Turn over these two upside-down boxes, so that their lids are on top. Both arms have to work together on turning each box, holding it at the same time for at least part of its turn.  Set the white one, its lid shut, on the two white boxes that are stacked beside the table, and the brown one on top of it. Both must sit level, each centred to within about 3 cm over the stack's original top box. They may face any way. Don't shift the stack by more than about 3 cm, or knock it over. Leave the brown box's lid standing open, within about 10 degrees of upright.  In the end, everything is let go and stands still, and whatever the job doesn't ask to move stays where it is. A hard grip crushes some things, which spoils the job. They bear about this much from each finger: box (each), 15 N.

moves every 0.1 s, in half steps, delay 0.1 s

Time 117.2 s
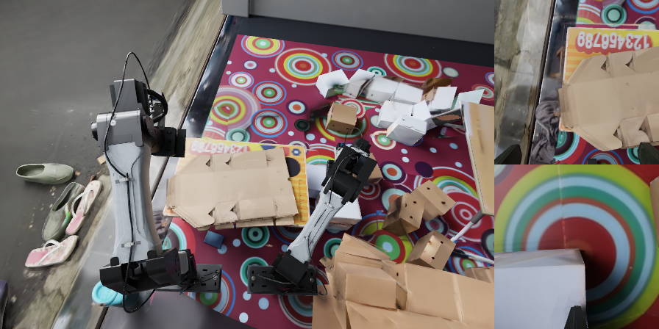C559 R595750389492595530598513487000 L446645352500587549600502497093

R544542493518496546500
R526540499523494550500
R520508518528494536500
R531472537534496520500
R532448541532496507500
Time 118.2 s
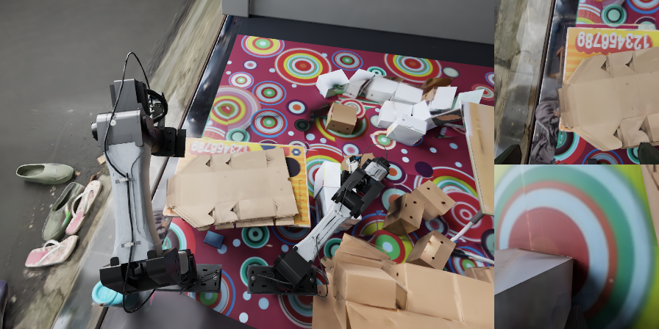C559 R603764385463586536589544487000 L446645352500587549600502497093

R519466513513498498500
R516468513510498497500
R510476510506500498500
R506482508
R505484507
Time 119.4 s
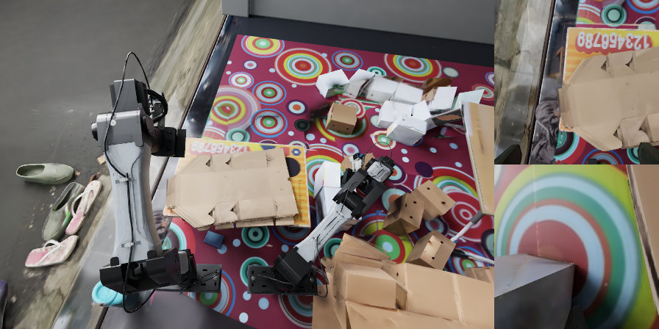C559 R605760387463583541589545491000 L446645352500587549600502497093

R498502497
R497506495
R496506498
R498506497
R496506498
R498506497
R498506497
R498506497
R498506497
R500500497
R505494497
R517470496499504498500
R533446499501508494500
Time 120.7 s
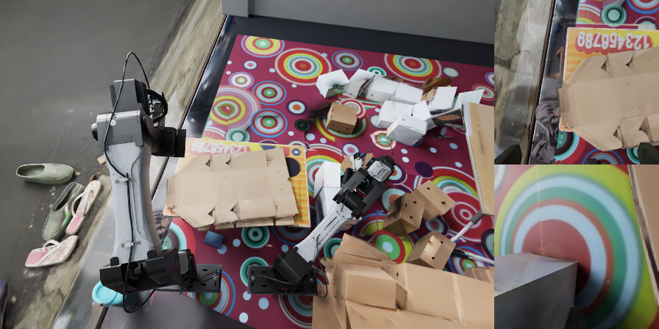C559 R605759387462583540588546490000 L446645352500587549600502497093

R547406504497534485500
R557368508491560477500
R562360508483584473500
R562376505478600472500
R561430496471612476500
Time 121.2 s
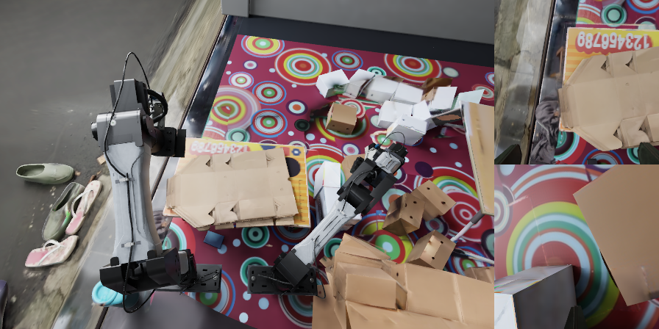C559 R614737388486587547587533464000 L446645352500587549600502497093

R556476490468620479500
R563496485468622476500
R573490482469622470500
R578480489477606467500
R575492491481594467500
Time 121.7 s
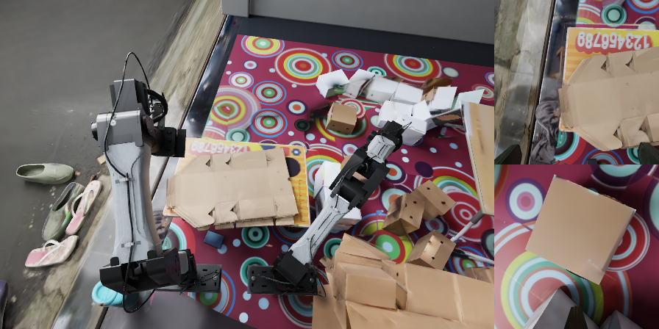C559 R623725389525593526547512413000 L446645352500587549600502497093

R552520483484570477500
R538532485486552480500
R524530488491532487500
R517526496493518490500
R508526497493510493500
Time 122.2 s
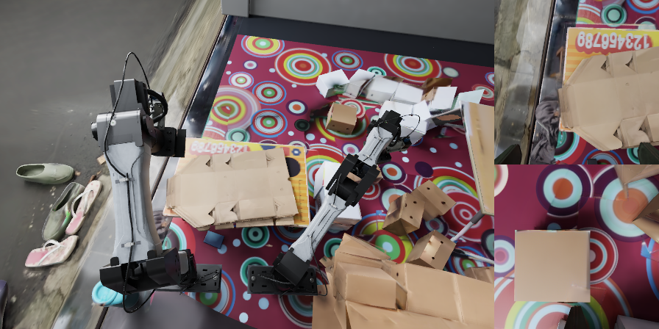C559 R631722388541591508513502401000 L446645352500587549600502497093

R506530498494506495500
R502536496492502496500
R500536497493502497500
R498536497492500499500
R497532495493500500500
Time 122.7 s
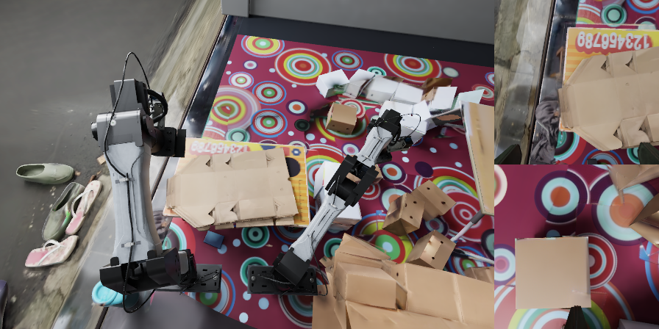C559 R632722388544590506510502401000 L446645352500587549600502497093

R498518497
hold
R502494499
R501488502
R501486502
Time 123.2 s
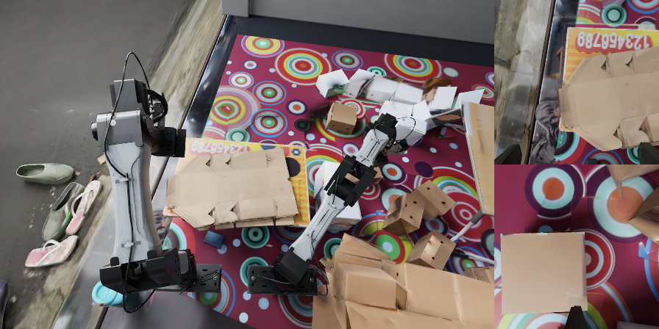C559 R631727387543590503510498401000 L446645352500587549600502497093

R501486502
R501488502
R502484503
R502484503
R502484503
R502484503
R502496503
R502510503
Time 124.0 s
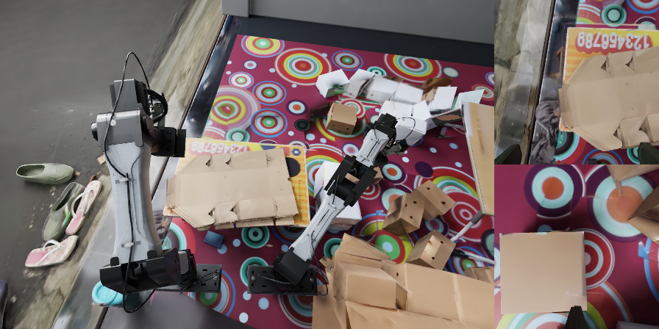C559 R631727387544590503510498401000 L446645352500587549600502497093

R501546502
R500576500498496501500
R498596497
R493610493495494503500
R491602491495496506500
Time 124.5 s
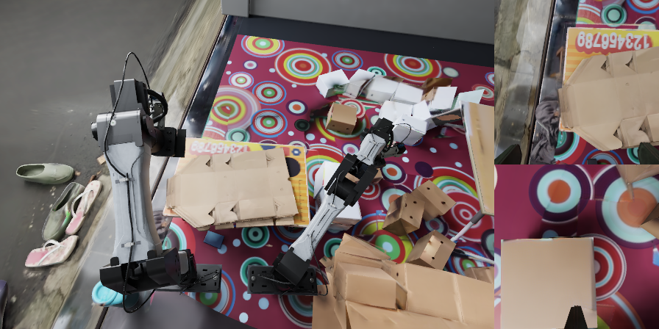C559 R633734390547588508511503401000 L446645352500587549600502497093

R486600483490496510500
R487596485490496510500
R486598483490496510500
R484594482490496510500
R484586482490498510500
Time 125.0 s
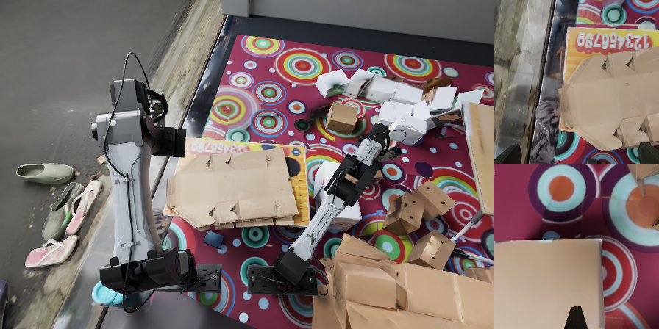C559 R634740391548587509511504401000 L446645352500587549600502497093

R484578482490498510500
R486572483490498510500
R487566485491498509500
R488560486493498507500
R488556486493498507500
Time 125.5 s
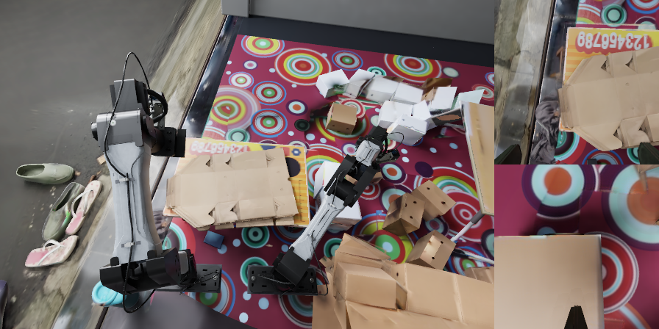C559 R633744390547588508511503401000 L446645352500587549600502497093

R487556485493498507500
R487554485493498507500
R490540490495498506500
R495520493
R499504498
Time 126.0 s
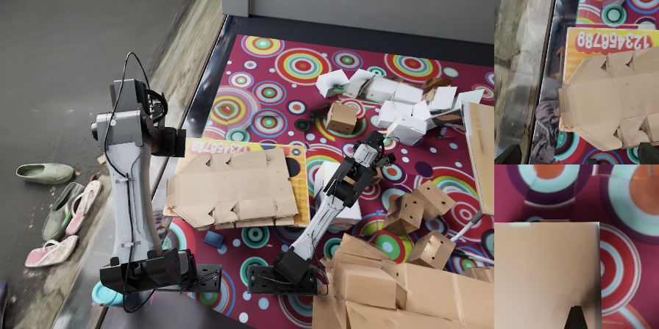C559 R632751388545589505512500401000 L446645352500587549600502497093

R501496502
R500496503
R500496503
R500496503
R501496502
R501496502
R500496503
R500496503
R501496502
R502494496
R503494490503500500500
R504494475510500500500
R504494460514498502500
R506496442520500508500
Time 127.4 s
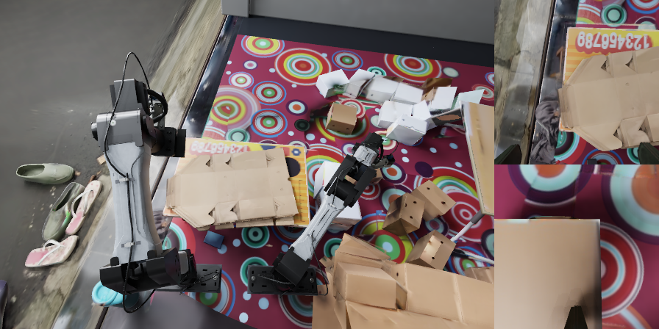C559 R632751388546588510513504401000 L446645352500587549600502497093

R508498428524500510500
R510508427530500511500
R510516427534500510500
R504526436537500511500
R498534442535498512500
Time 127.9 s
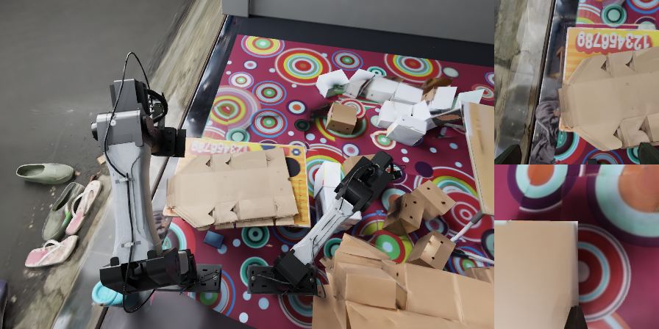C559 R634752377545584530513527405000 L446645352500587549600502497093

R493532459525498514500
R487522478518496512500
R494504499513496505500
R494502499508498504500
R500502493
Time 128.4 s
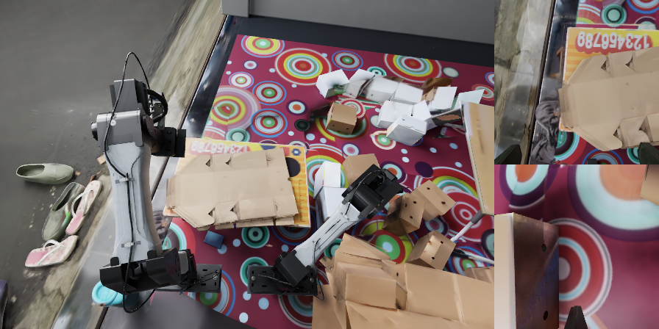C559 R633757371540581543513541410000 L446645352500587549600502497093

R503502490
R506502491
R507500490
R506502491
R503500493
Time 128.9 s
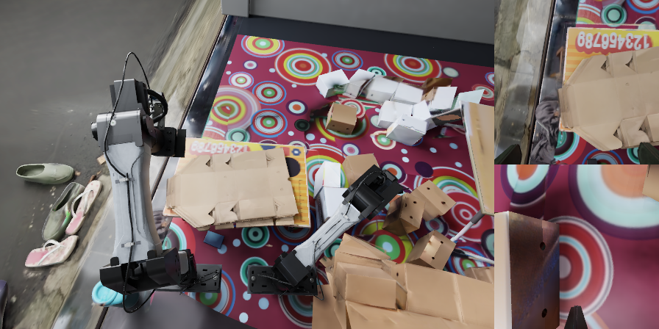C559 R633757371539581544512542410000 L446645352500587549600502497093

hold
hold
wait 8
R502488503496500498500
R501478504492500499500
R501448512483500497500
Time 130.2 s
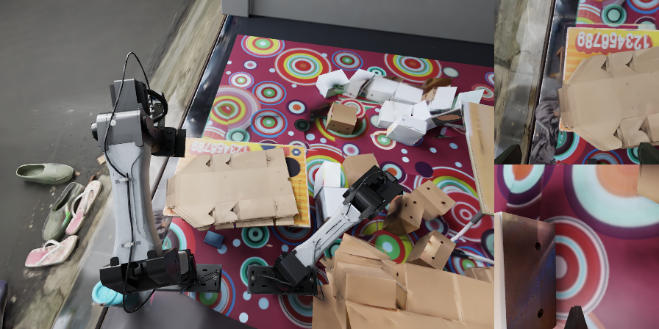C559 R633758370538582543511542410000 L446645352500587549600502497093

R509410523477500492500
R523392570467500482500
R527392614459496473500
R520424628455496471500
R504478610451500476500
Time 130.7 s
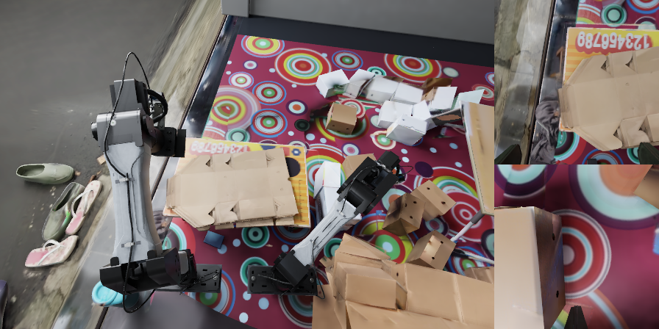C559 R631746377536591523512520403000 L446645352500587549600502497093

R499538550461504483500
R506558513477506485500
R508546494486506490500
R515528494491506491500
R512520499495504493500
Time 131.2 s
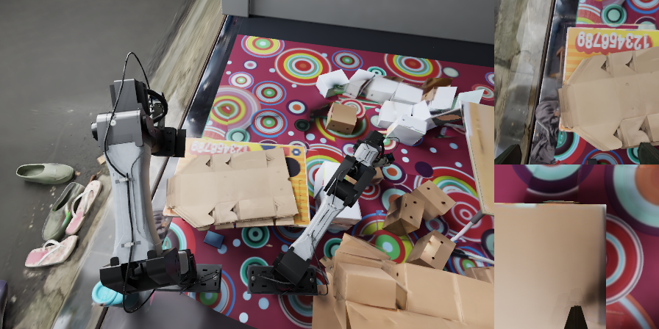C559 R630750388541591507514501401000 L446645352500587549600502497093

R508520497497502495500
R505518497497502495500
R505516497495502496500
R501518492493502497500
R503518493493502497500
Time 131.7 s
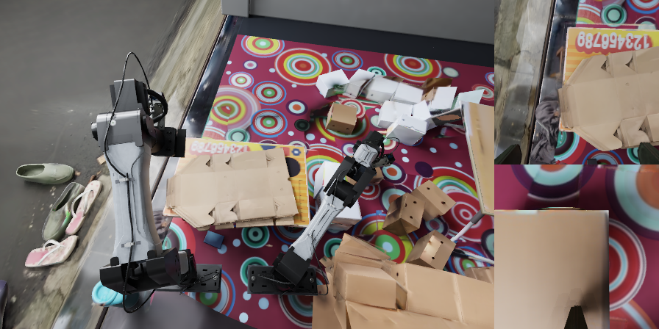C559 R631751389543590508513502401000 L446645352500587549600502497093

R503516493493502497500
R503514493495502496500
R501512494
R498512494
R498512497
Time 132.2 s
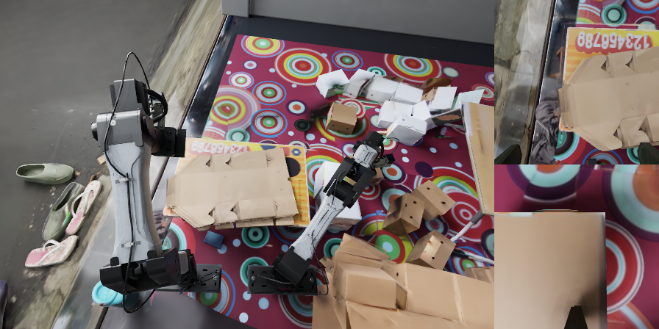C559 R631751388544590506513500401000 L446645352500587549600502497093

R496512498
R496512498
R494512499
R494512499
R494510499
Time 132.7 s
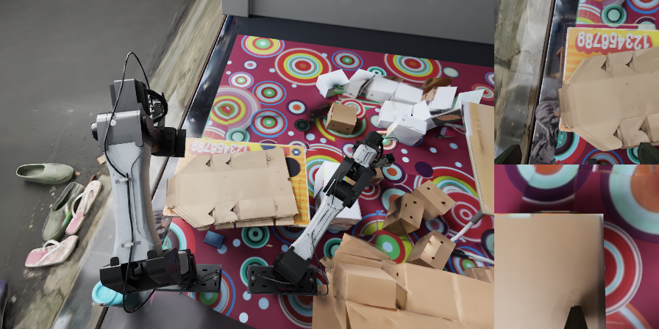C559 R632751388545589505512499401000 L446645352500587549600502497093

R496510498
R496510498
R495510493
R496510488502500503500
R495510472503500505500
R494510457506498508500
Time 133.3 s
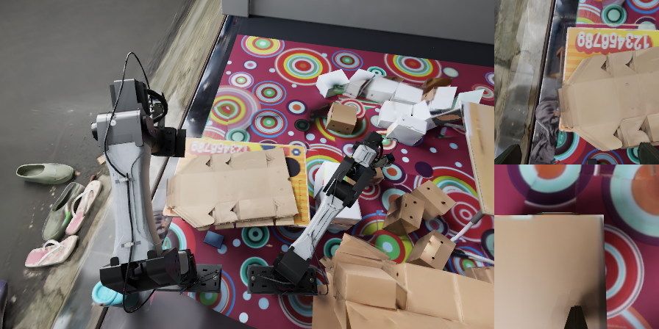C559 R632751389547588507512501401000 L446645352500587549600502497093

R497510441510498510500
R500512424510498515500
R499516412514498517500
R500520410517498517500
R498530411523498518500
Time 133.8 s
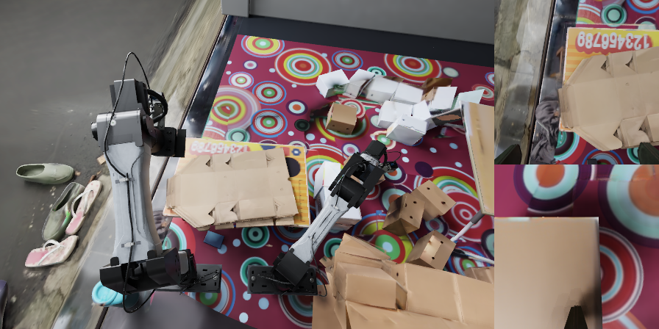C559 R633751384548585521512517402000 L446645352500587549600502497093

R496538415526496519500
R490544424526494519500
R481544442528492519500
R482518481526488513500
R491492504522488507500
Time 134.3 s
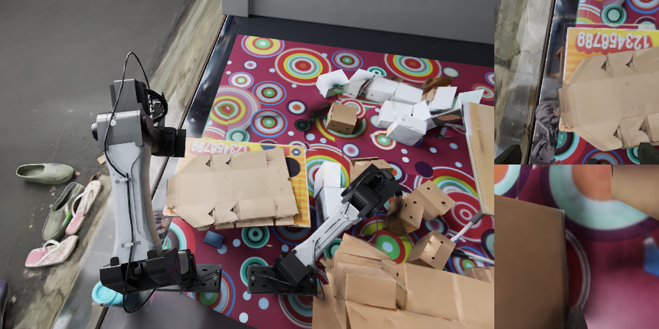C559 R634761367543584533507533406000 L446645352500587549600502497093

R498476511517490503500
R503472510511492502500
R505472507507494500500
R507470507506494498500
R506470505506496498500
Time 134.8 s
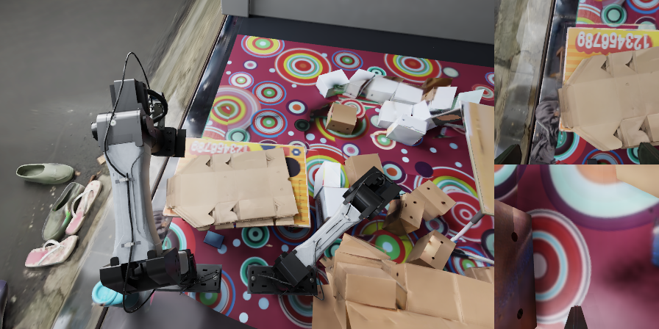C559 R632763367540583539508539408000 L446645352500587549600502497093

R508470504506496498500
R509470506505496497500
R514468510505496497500
R513468511504498495500
R513468511504498495500
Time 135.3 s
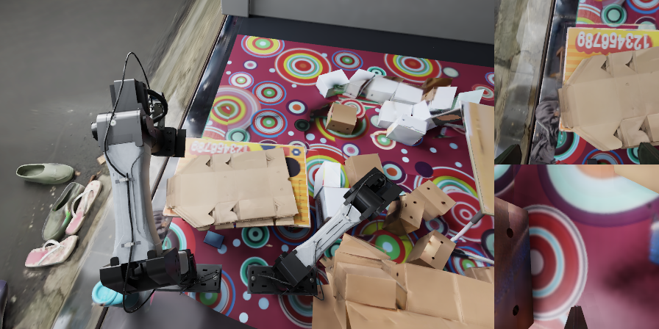C559 R632763366538583540509540409000 L446645352500587549600502497093

R511470509
R507480507
R501494502
hold
R499504498
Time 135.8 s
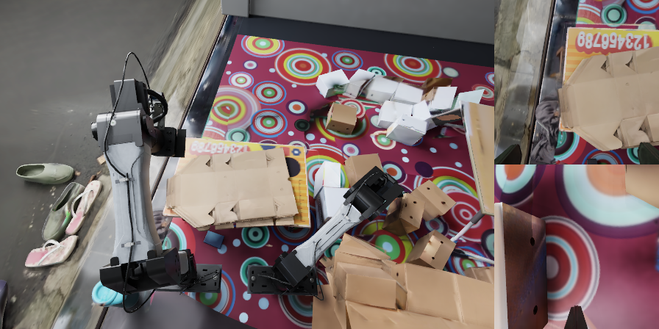C559 R633759368540581542511542410000 L446645352500587549600502497093

R499504498
hold
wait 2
R501492502497500500500
R500480503494500499500
R504446509485500496500
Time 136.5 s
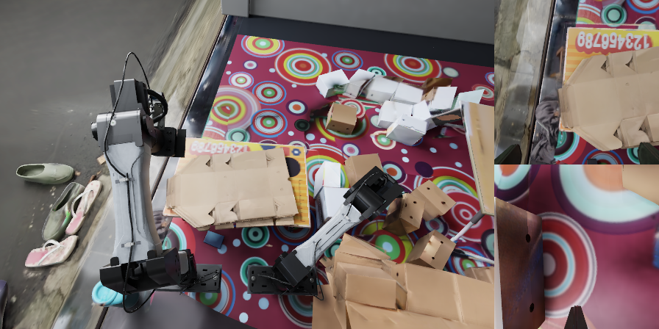C559 R632760367538583541510540409000 L446645352500587549600502497093

R509410520479498491500
R521398561465496481500
R523406601452492473500
R516442609450492471500
R509496589453496475500
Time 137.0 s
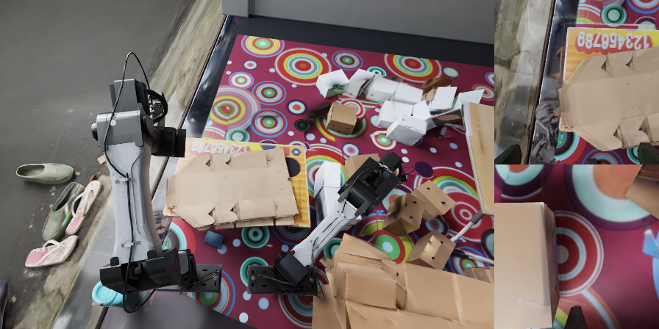C559 R632744375536591522513519403000 L446645352500587549600502497093

R502560528462502485500
R504582495476506490500
R508570480485506493500
R512554489491506494500
R511544495495504493500
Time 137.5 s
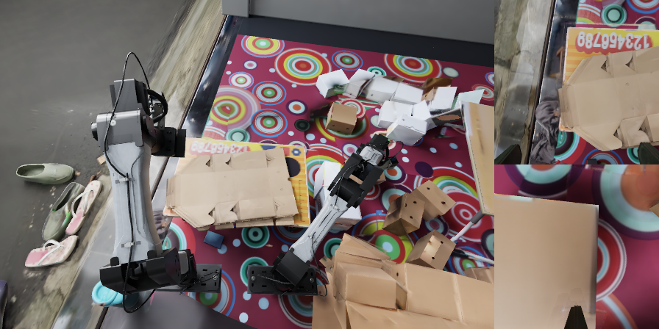C559 R631748383541591509517502401000 L446645352500587549600502497093

R508544494495504496500
R504542492495504496500
R503540490493504497500
R503536490493504497500
R503534490493504497500
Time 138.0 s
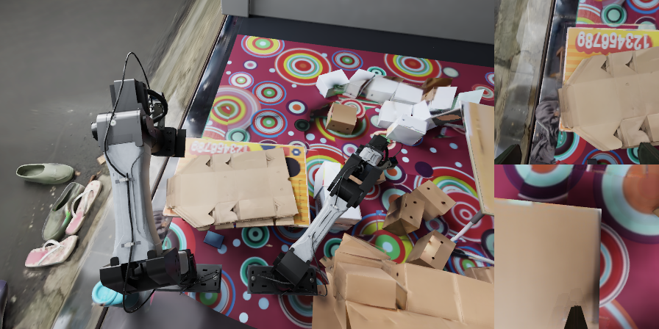C559 R631749384542590509517502401000 L446645352500587549600502497093

R503534490493504497500
R503534493495504496500
R500530493
R499520496
R495520493
R494520495
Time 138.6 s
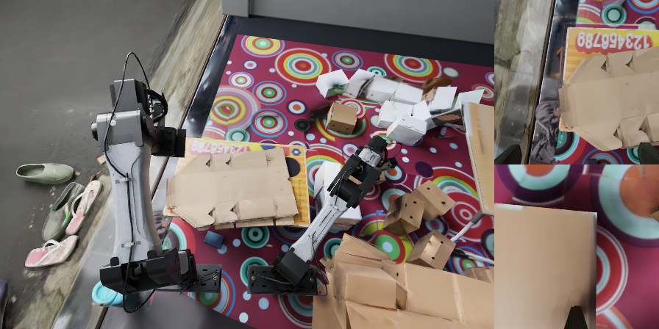C559 R633751383545589507516500401000 L446645352500587549600502497093

R492520496
R491518494
R493518493
R491518491
R491518491496500505500
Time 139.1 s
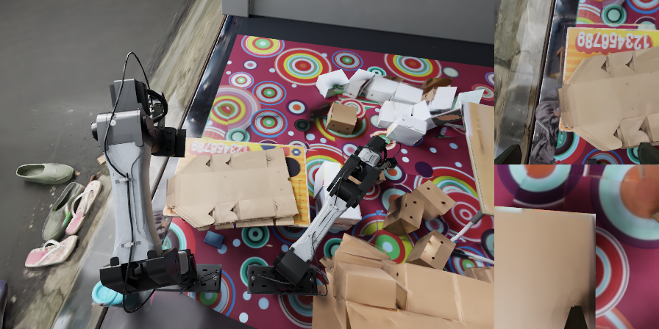C559 R633751384546589507515500401000 L446645352500587549600502497093

R491518491496500505500
R491518491
R492516489496500505500
R492516489496500505500
R494518485496500505500
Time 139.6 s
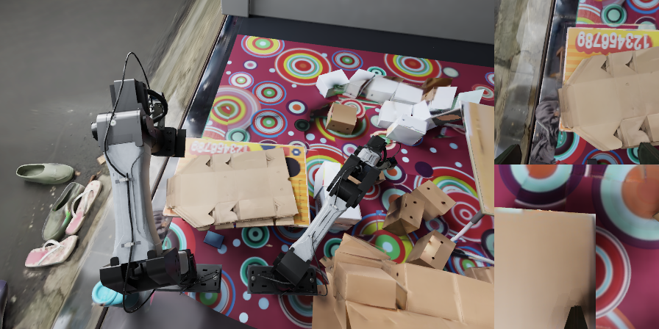C559 R633751384546589508515501401000 L446645352500587549600502497093

R493518480499500506500
R495520469502500506500
R496522459503500508500
R498526445507500510500
R498530435512500514500
R499534430516500516500
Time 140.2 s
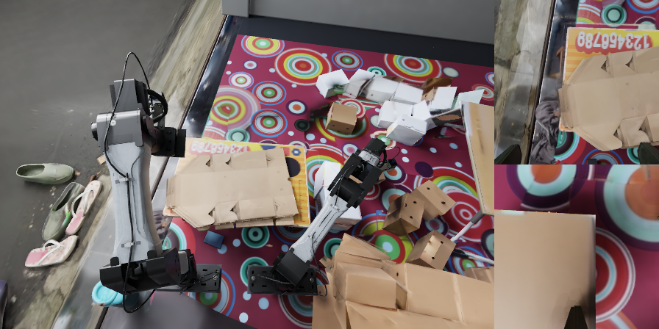C559 R633751384548587514516508402000 L446645352500587549600502497093

R500540427516498516500
R499542432510498515500
R495542437503498515500
R490540448498498514500
R482534468498496511500
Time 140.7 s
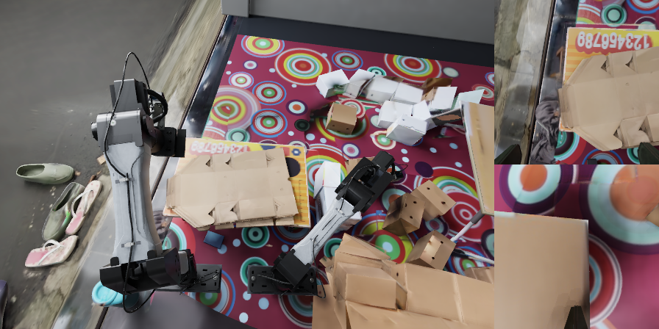C559 R636754375545586523512520403000 L446645352500587549600502497093

R482510498502492506500
R496470522507490500500
R509450530511492495500
R510448532510492493500
R511450529510492493500
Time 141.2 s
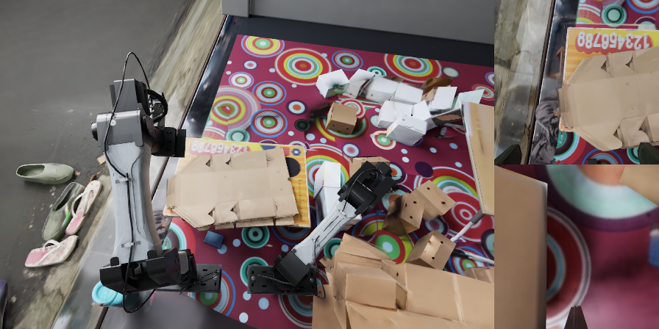C559 R632763369539590519511516402000 L446645352500587549600502497093

R511450526509494491500
R512454524507496493500
R509466516504498495500
R503486508
hold
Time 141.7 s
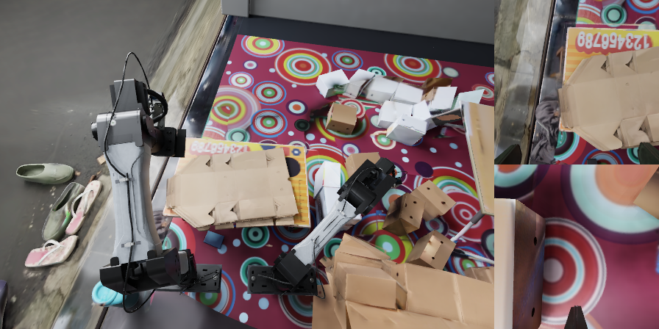C559 R634757372541588524514520403000 L446645352500587549600502497093

hold
hold
R500492500
R500480500
R501450512496502498500
R503420525493504497500
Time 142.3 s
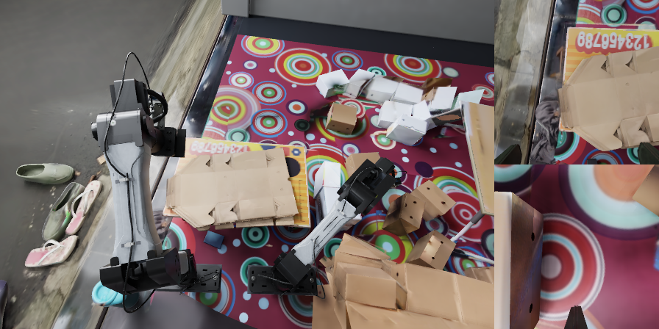C559 R633757371539589522514518403000 L446645352500587549600502497093

R509422565491508491500
R518434598492512486500
R519476579494512485500
R508544531493512493500
R499594481487514502500
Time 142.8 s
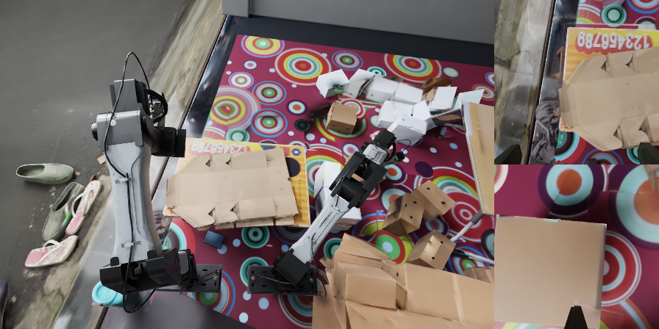C559 R632739389543588522517516403000 L446645352500587549600502497093

R503600463486514505500
R511572470491512501500
R514550478494510499500
R517538483496510498500
R516536481496510498500
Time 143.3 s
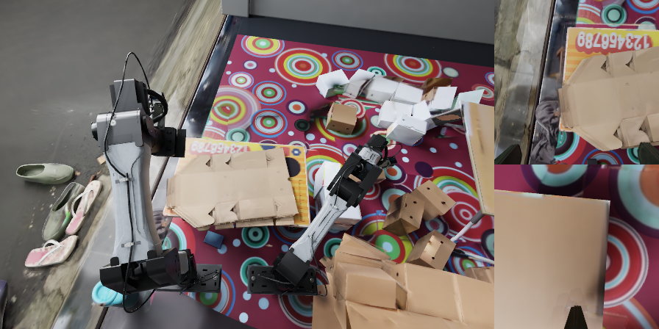C559 R630748388541590517515512402000 L446645352500587549600502497093

R516538481496510498500
R513538481494510499500
R512538479494510499500
R512538479494510499500
R509536479496508501500
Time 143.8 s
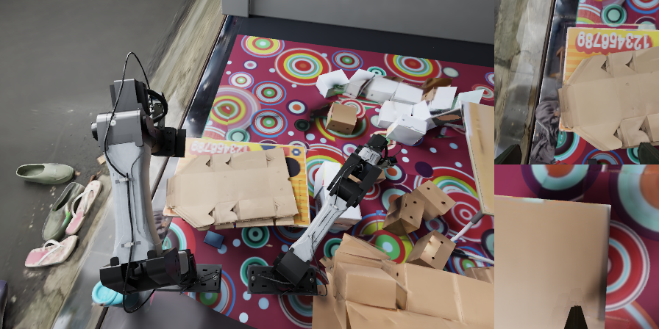C559 R631749388542589516514511402000 L446645352500587549600502497093

R510520486497506500500
R508516484
R506514484
R502514486
R501514487
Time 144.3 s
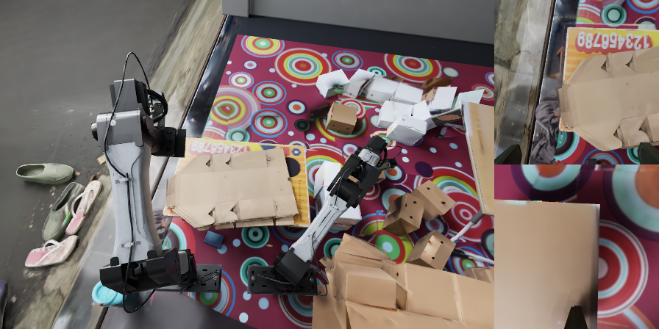C559 R632751387543589515512511401000 L446645352500587549600502497093

R499514491
R497514492
R497512492
R497512492
R497512492
R497512492
R497512492
R497512492
R497512492
R497512492
R497512492
R498512484501500502500
R499512478504500502500
R496514466503500505500
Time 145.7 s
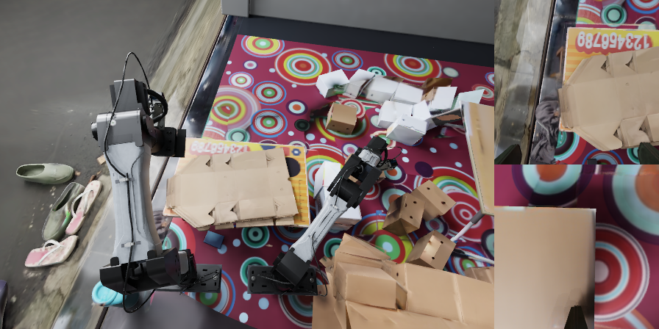C559 R633751387545588516512513401000 L446645352500587549600502497093

R494512457503500508500
R492512461500500510500
R491514467497500510500
R488514476496498508500
R484514482496498508500
